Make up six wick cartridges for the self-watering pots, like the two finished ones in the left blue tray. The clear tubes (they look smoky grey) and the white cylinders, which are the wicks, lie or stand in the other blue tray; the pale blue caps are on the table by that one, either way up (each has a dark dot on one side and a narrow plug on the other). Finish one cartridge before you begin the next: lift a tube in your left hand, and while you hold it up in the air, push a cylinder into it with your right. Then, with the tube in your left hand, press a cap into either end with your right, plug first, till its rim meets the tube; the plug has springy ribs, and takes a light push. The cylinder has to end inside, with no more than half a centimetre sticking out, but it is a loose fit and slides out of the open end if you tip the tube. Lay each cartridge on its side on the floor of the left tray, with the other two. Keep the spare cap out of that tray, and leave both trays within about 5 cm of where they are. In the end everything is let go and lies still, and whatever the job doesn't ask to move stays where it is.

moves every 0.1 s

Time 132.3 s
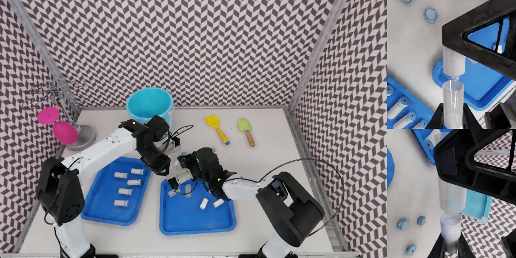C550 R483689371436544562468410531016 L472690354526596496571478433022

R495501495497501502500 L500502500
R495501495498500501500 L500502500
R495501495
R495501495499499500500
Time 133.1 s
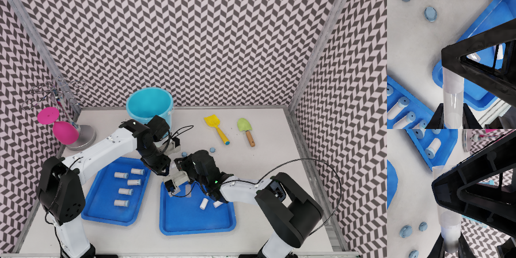C550 R479690368434544561469410532016 L472691354526597496571478433022

R493500492500498499500
R494499493502499497500
R495498494503500497500
R498498496503501496500
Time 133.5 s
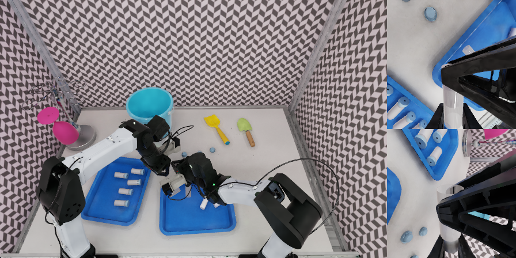C550 R477690366434544560468410531016 L472691354526597496571478433022

R501498499503501496500
R502498500502501497500
R502498500
R501498499
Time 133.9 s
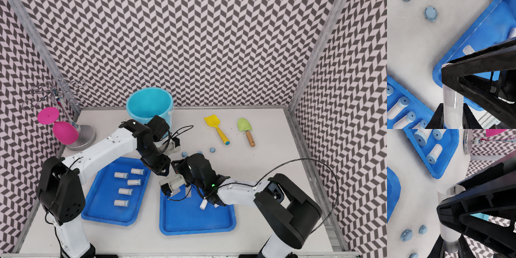C550 R477690366435545562467410530016 L472691354526597496571478433022

R501498499
R501498499
R501498499
R501498499
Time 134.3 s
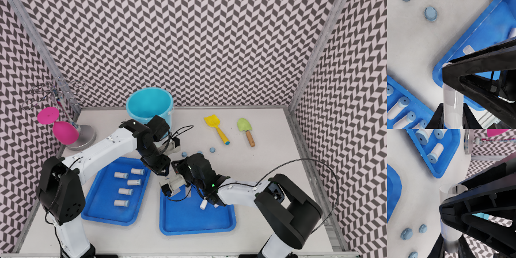C550 R477690366436545562466411530016 L472691354526597496571478433022

R500498499
R500498500
R500498500
R499498501
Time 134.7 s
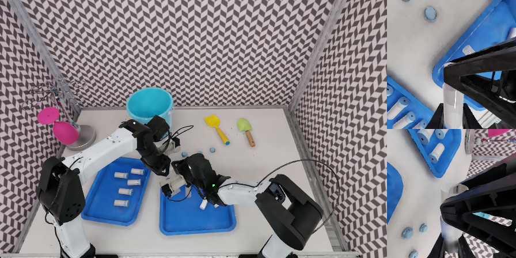C550 R477690365436546562465411530016 L472691354526597496571478433022

R499498501
R499498501501500501520
R499498501501500501520
R499497501501500501512
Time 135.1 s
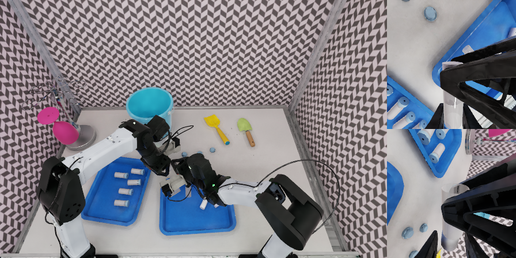C550 R477690365436546562465411530034 L472691353526597496571478433022

R499497501
R499497501
R499498501
R499498500501499501500
R498498499
R500498502501498501500
R503499504500497500500
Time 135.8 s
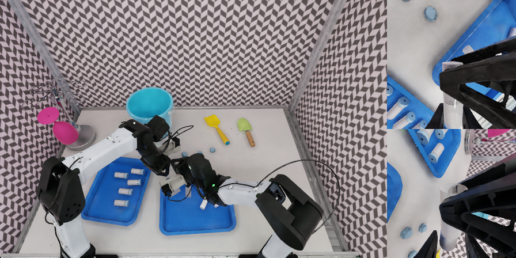C550 R477690365436545562465411529035 L472691354526597496571478433022

R510499511
R516499518500499501500
R517499519
R513500515499500501500
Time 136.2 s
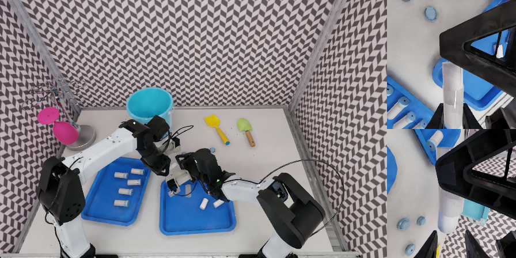C550 R483689371437545563466411529035 L472691354526597496571478433022

R505500508499499501473
R501501504499499500473
R499502501499499500487
R499503499
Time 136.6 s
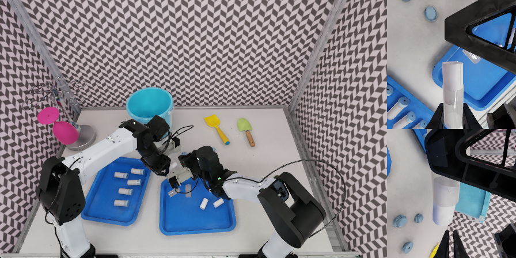C550 R483688372436544563466410528007 L472691354526597496571478433022

R495504495499500500500
R492504492
R488504487
R487504486
R488504486
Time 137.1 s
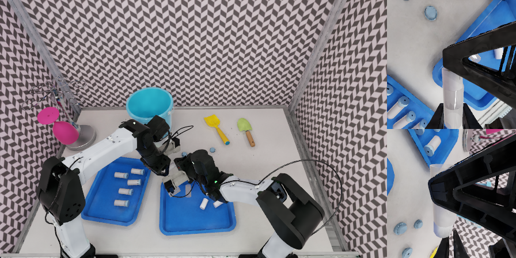C550 R479688368436544563465410527007 L471691353525597496571479433022

R489505485497501500500
R491506486497500500500
R494506489497499500500
R500508493496498500500 L502500500
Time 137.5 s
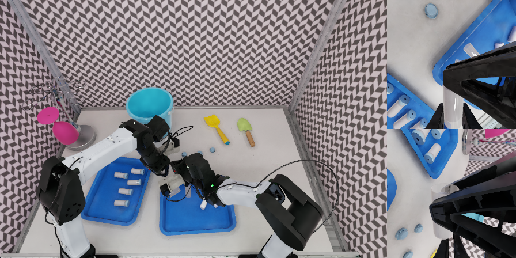C550 R476688365436544563465410527007 L471691353524597495571479433022

R503510495495497499500 L502500501
R516517502490499497500 L503500501500501498500
R528524508486501496500 L503499501
R544532511478506493535 L498499501
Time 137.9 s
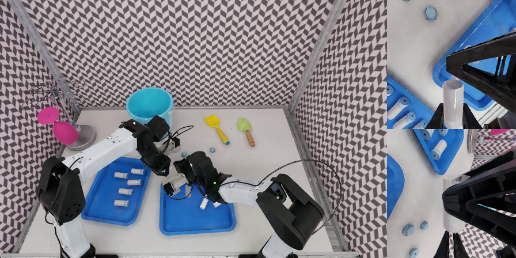C550 R481691368438549561463413533015 L472691354526597496571478433022

R553534511472510491535 L491500499500502500500
R558529508466514491519 L483501499501503501500
R560526505463517491500 L478499500502503502500
R559527500460520490500 L476496505507506504500
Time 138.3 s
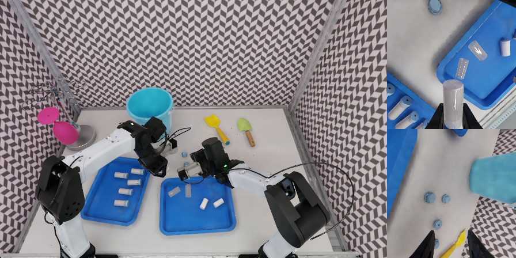C550 R499696376453568556465427559041 L468694354524597494570478432022

R557532495457522489500 L477491509512510506500
R545537491452523488500 L483489515520517510500
R536544487448524487500 L489489520526523513500
R518541491448524486500 L496488523533529515500
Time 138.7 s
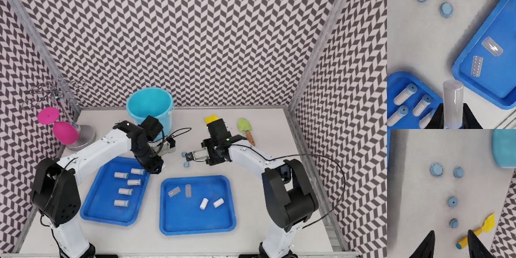C550 R510700383470588537476455586041 L464693358518598507560495420022

R507535495449524485500 L501486524538534516500
R499529504456522486500 L504483522541536514500
R497528505461520487500 L505480523544536512500
R498530502469515490500 L507476524546535508500
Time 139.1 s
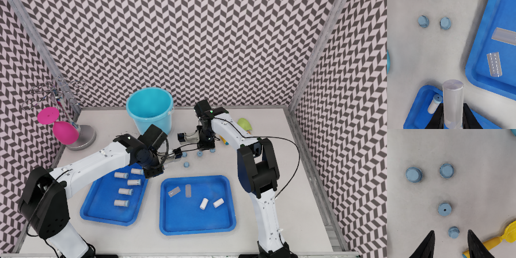C550 R505705397481597515492484598041 L465694361514593533527529408022

R498531501475512492500 L512471526547535504500
R504529488480508493500 L515467526549536498500
R508526480482505494500 L517463524551537494500
R511521474484503495500 L517459520552537489500
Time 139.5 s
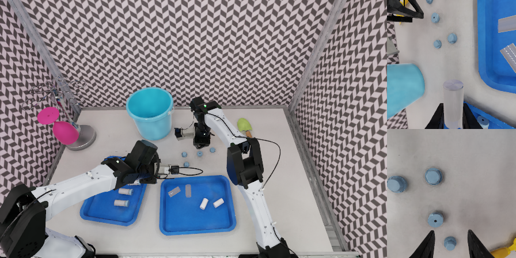C550 R504710400484599506498494600041 L465694362531576558495562422022

R508517479488502496500 L518453518553538485500
R507516483490502497500 L512456518551535482500
R506516484490502497500 L508460514548534481500
R506516484490502497500 L504470512540528483500
